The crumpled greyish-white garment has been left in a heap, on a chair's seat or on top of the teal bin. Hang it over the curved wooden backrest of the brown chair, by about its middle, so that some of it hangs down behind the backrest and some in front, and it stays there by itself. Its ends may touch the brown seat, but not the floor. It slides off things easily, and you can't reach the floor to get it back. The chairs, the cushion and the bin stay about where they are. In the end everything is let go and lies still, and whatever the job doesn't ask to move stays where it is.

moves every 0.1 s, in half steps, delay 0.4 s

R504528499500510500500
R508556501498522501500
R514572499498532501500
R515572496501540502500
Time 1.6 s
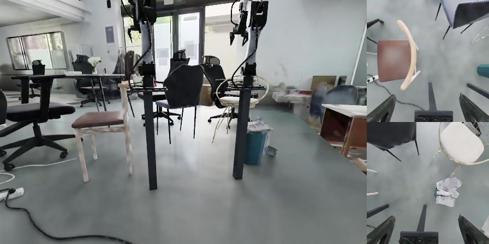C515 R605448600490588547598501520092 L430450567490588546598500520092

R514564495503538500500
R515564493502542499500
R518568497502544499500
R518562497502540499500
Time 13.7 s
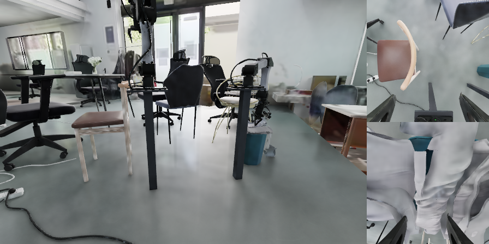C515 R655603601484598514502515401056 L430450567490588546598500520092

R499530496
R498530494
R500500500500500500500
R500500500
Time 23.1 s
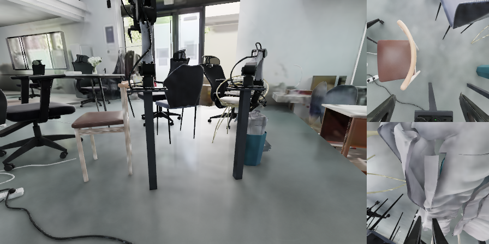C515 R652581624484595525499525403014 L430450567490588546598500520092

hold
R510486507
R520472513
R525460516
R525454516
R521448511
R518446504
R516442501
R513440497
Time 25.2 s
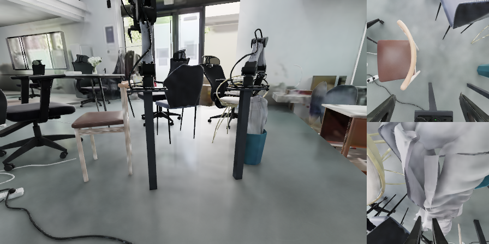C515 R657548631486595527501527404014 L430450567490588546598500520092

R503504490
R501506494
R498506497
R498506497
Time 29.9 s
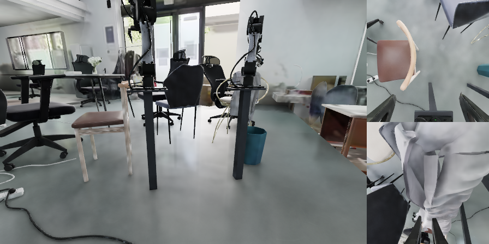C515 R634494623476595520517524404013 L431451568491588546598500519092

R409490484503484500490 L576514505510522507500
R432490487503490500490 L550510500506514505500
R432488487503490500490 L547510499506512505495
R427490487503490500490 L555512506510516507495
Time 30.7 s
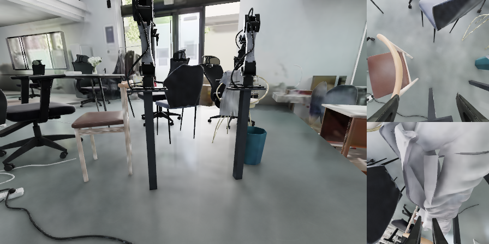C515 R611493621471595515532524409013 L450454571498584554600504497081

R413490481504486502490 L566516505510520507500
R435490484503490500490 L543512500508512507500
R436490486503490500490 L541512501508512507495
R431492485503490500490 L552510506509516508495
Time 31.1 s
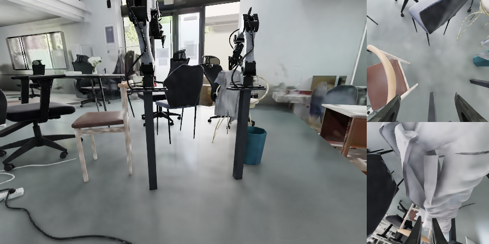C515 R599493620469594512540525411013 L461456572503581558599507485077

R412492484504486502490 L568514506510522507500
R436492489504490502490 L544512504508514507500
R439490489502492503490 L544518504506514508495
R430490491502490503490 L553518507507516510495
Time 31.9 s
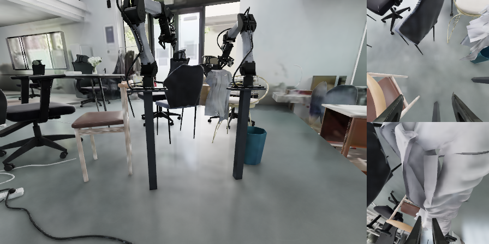C515 R577492616466594507553525419013 L482460575514575565592514464068

R409496499502486503490 L573524510510526513500
R430496498501490502490 L548524506504518512500
R438496497501492502490 L544524504507516512495
R440496501501492502490 L546518508508518511495
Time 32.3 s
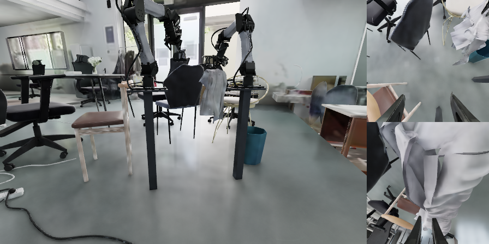C515 R565491615464593504559526424013 L492462576519572567588518455063

R435496497501490502490 L550522507508518511500
R441498495501492502490 L540522507506516511500
R452498494501494502490 L531520504506514511500
R461498495500496500490 L525516503504512509500
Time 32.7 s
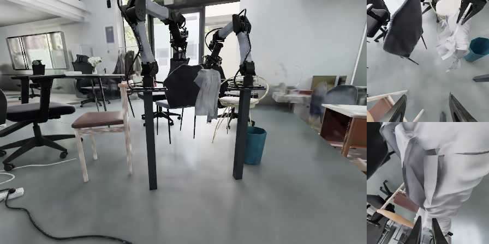C515 R554491614463593502565527429013 L503464577525570567581522446059

R465498497500496500490 L521516501503510510500
R469498496 L520514503502508509500
R472498496500496500490 L520512503503508508500
R474498495 L519506505505508504500
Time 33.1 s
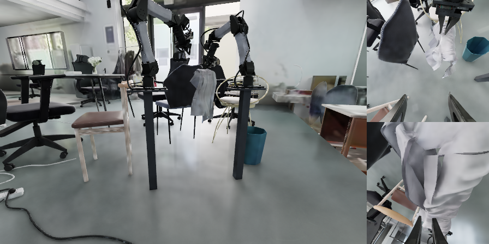C515 R546491614462592500568528432013 L510466579529568567576526441058

R472498496501496502490 L518504504505508504500
R474498495 L517508502504506505500
R478498497 L512510499502506506500
R483498498 L506508501502504506500
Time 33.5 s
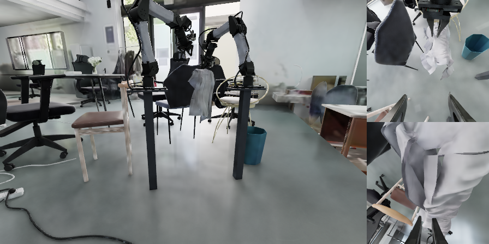C515 R543491614462592499570528434013 L513467579530568567573528438058

R487498500 L501504502
R487498500 L501504502
R487498500 L501504502
R489498498 L501506502
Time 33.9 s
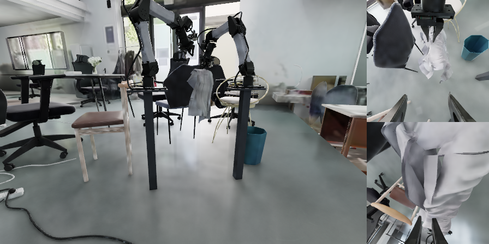C515 R541491613462592498571528435013 L516468579532567567571529436058

R490498497 L501504502
R494498499 L500504500
R497498502 L500504500
hold
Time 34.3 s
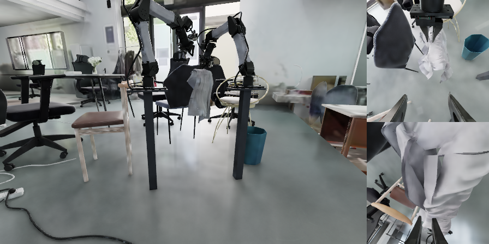C515 R540490613461592498571528435013 L516468579532567567571530436058

hold
hold
hold
hold
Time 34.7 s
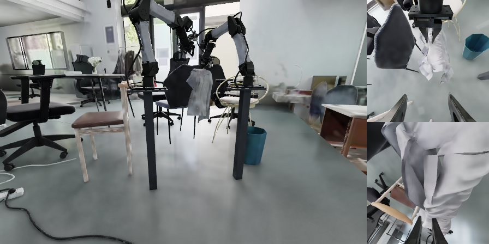C515 R539490613461592498570529435013 L516468579531567567570532436058

L502514509490498487500
L502526519482498476500
L505538524475500467500
L507542522470500460500
L513540517466502456500
L515538516465504454500
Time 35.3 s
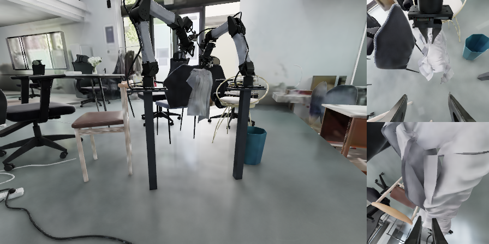C515 R539490613461592498570529435013 L516469580532567567571530436058

L517538515464504452500
L517536512464504452500
L516524501470504465500
L514518499473504468505
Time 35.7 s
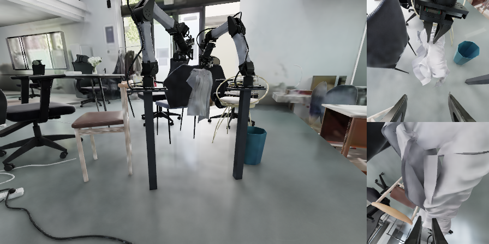C515 R539490613461592498570529435013 L515476586541568560576511436058

L514512502477504467505
L509516508479502469500
L506516501479504476500
L507512500481504479500
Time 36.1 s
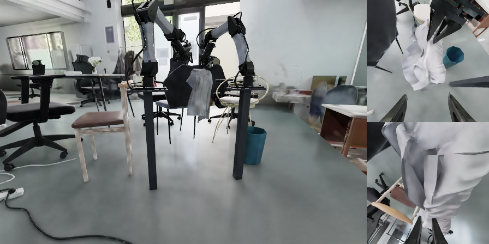C515 R539490613461592499570529435013 L516482590553567551576488436059

L507506502484504479500
L505508504486502478500
L504510505483502478500
L504510502484502479500
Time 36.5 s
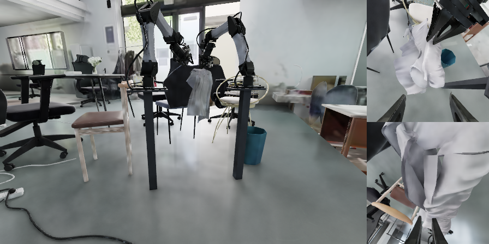C515 R539490613461592499570529435013 L517485592561565546574474438062

L504504499485502484500
L504498495490502487500
L502494496493502490500
L499496496494502492500
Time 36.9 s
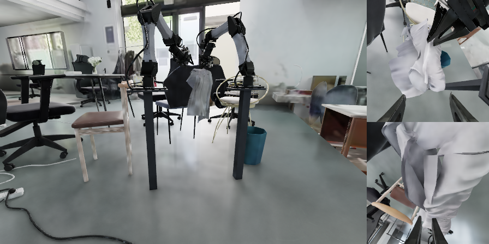C515 R539490613461592499570529435013 L518487594566562543572466439062

L499496498495500494500
L499496498495500494500
L499496498496500495500
hold
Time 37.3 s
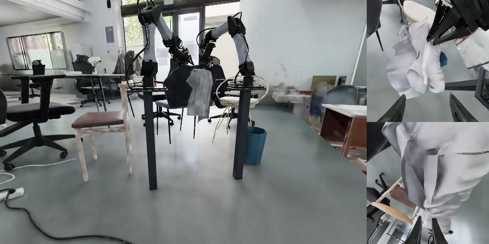C515 R539490613461592499570529435013 L518488594568561541570461440062

hold
hold
hold
hold
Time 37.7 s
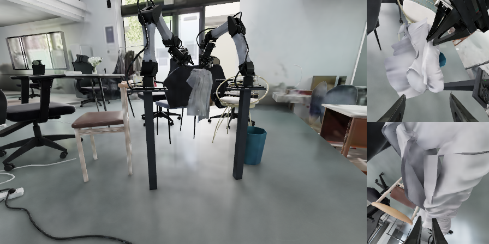C515 R539490613461592499570529435013 L518487594569560540570459441062

L502502503502500503505
L508506507505500506505
L512508509507500510500
L513510513511500511500
L515506516515500513500
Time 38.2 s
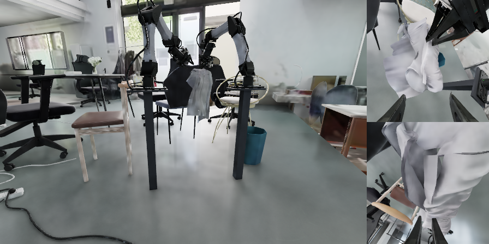C515 R539490613461592499570529435013 L518487593570560539569458441063

L515504516515500513500
L516504518514500515500
L516502521514500512500
L517498522516500511500
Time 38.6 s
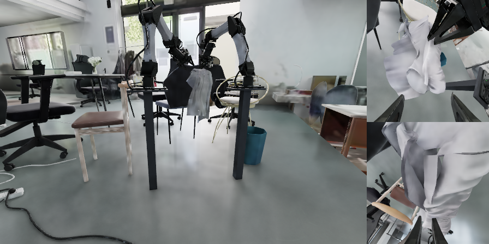C515 R539490613461592499570529435013 L518489594569561540570459441067

L518492524516500511500
L520490523516500511500
L521488527517500509500
L517484525516500508500
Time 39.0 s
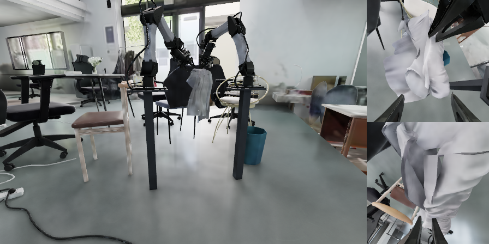C515 R539490613461592499570529435013 L520492594566563541572464440067

L517484525515500506500
L518486524514500505500
L521488524512500503500
L522490526512500503500
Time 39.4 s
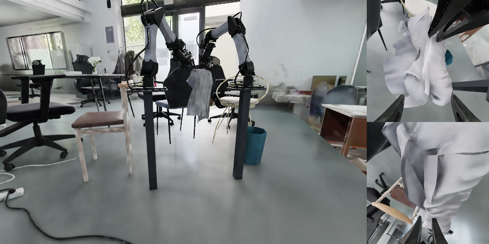C515 R539490613461592499570529435013 L522494595563565542573469439067

R495498496 L525490526512500503500
R494496495 L521486524511500504500
R491494492495498506490 L523486523511500504500
R490494490495498506490 L500500500500500500500
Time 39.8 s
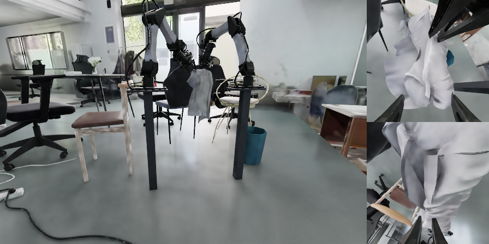C515 R540491614463593500571528435013 L523496597563565543573470439067

R487494490496498508490 L500500500
R486494488496498508490
R489494489495498506490
R489494489495498506490
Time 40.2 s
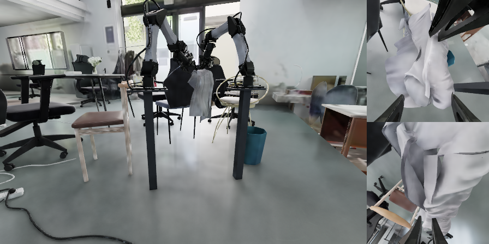C515 R541491615465594501571527435013 L524497598563565543573470438067

R490494490495498506490
R490494490496498505490
R490494490496498505490
R490496490496500505490
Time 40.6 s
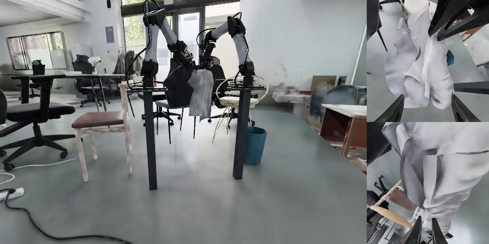C515 R541491614464593501571528435013 L524497597563565542573470438067

R495498494497500502492
R495498494497500502492
R495498494497500502492
R495498494
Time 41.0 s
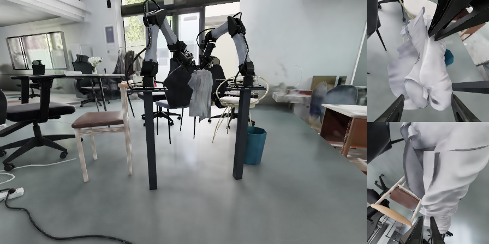C515 R540491614463593500571528435008 L524497597564565542572469438067

R495498494
R495498494 L501498504
R496498495
R496498495 L501498504
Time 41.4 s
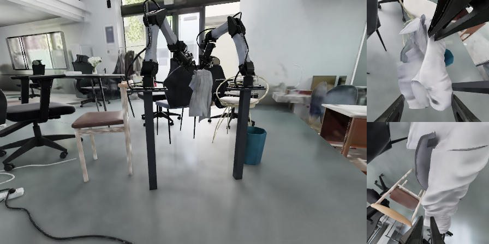C515 R540491614463593500571528435008 L524497597564565542572469438067

R495498494 L496486495502498503512
R496498495 L490474487502498503512
R496498495 L494468482514498509512
L501466479526498518507
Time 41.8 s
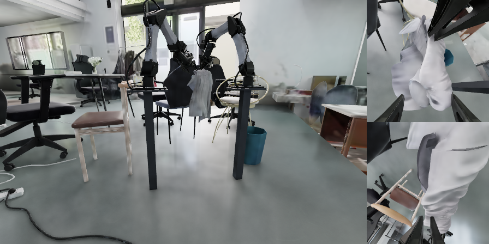C515 R540491614463593500571528435008 L524497597564565541572469438067

R509504508505502494492 L508474481534498524507
R521506517507504490492 L509478488536498528500
R525508519509504488492 L503482498536496528500
R525508519509504488492 L501480502538496526500
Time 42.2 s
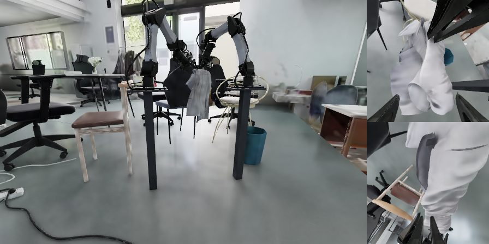C515 R537490612458591496570529435008 L523495595562566542573471438083

R521508514507502490492 L501478502538496526500
R516506511507502492492 L500478500534496524500
R512504509504502495492 L497478502526496518500
R508502504 L491476504518496511500
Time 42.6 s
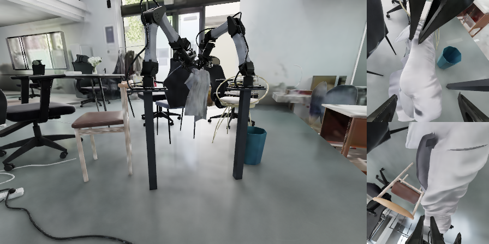C515 R536490611457590495570530435008 L527495591556566550574488434088

R505502504 L491476504515496506500
L495474504512498503500
L497474502510500503500
L498476501510500503500
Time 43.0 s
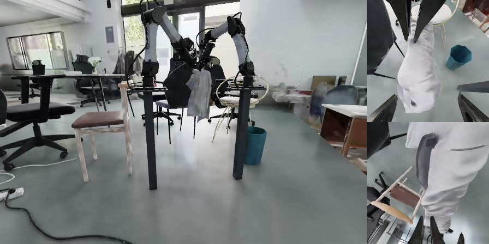C515 R538490612461592498571528435008 L528495591549565558575503434088

L500478500508500501500
L500488500
L500496500
hold
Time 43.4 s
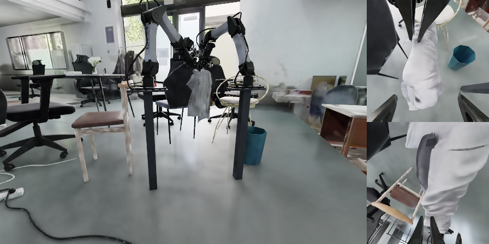C515 R538490613461592498570528435008 L527494591547564560575506435088

hold
hold
L502504503
L504508509
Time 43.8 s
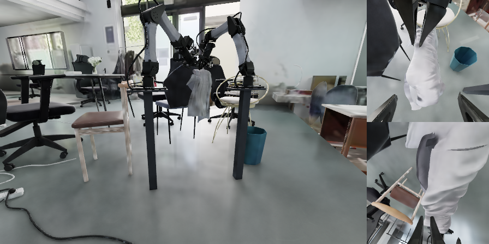C515 R538490613461592498570528435008 L527492591547563562575508435088

L505512514
L507518515
L507522515
L509524516
L511520517
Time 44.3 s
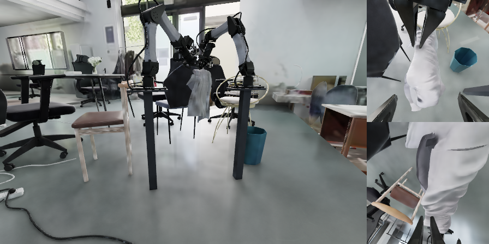C515 R538490613461592498570528435008 L527491592547562563575508435088

L513520520
L514518522
L514512522
L515506523
